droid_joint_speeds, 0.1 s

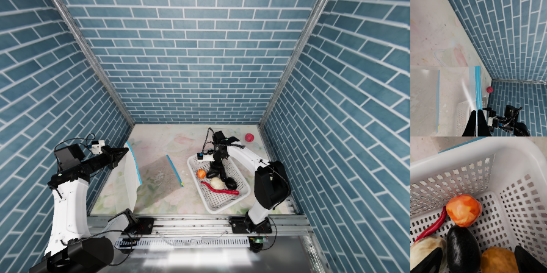R joints 24 100 76 -55 -25 -68, 293 -91 112, -3 47 -88, 100 9 2, 81. L joints 33 58 58 -42 54 -42, 286 325 285, 80 -45 -40, 24 -37 90, 3. Camera -57 -61 801, 64 -1 -77, -1 -100 1

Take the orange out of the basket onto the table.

[0.06, 0.02, -0.04, 0.08, -0.02, -0.04, 0.13, 0.00, 0.00, 0.00, 0.00, 0.00, 0.00, 1.00]
